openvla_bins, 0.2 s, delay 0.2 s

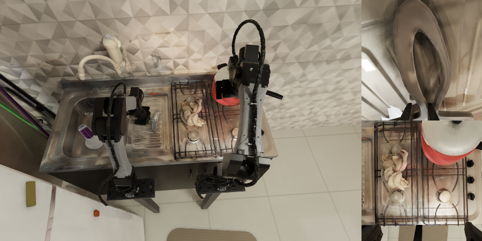R 192 -107 753, -3 6 100, 100 -6 3, 93. L -181 2 1075, 22 33 92, 16 -94 30, 19. Camera 945, -2 -50 -86

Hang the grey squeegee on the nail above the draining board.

128 128 128 128 128 128 255 128 128 128 128 128 128 49
